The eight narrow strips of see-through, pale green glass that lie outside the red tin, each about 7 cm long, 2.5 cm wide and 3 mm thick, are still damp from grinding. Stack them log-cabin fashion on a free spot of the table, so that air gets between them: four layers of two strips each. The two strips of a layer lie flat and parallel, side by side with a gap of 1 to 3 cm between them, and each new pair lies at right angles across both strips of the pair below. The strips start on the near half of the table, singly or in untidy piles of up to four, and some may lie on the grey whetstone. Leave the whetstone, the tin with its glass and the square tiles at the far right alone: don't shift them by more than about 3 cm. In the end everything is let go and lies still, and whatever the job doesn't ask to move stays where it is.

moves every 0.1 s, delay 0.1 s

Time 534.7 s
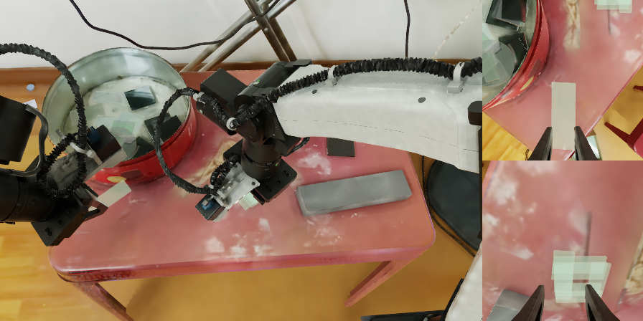C560 R512635314500600501432499574042 L453617300534589530568499426022

R501518501
R501516501
R502515501
R503515501498501498500
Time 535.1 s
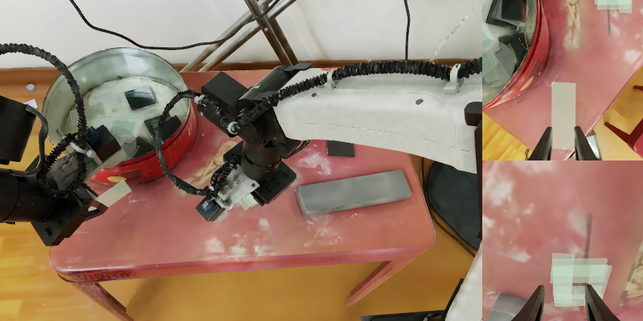C560 R512636314499600502432498574042 L453617300534589530568499426022

R503515500497501498500
R503513499497501498500
R502507499
R501502500
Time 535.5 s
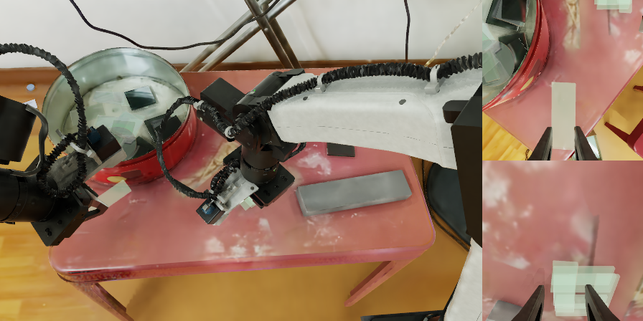C560 R512639314501600500432501574042 L453617300534589530568499426022

hold
hold
R501500501500500500475
R500500500500500500475
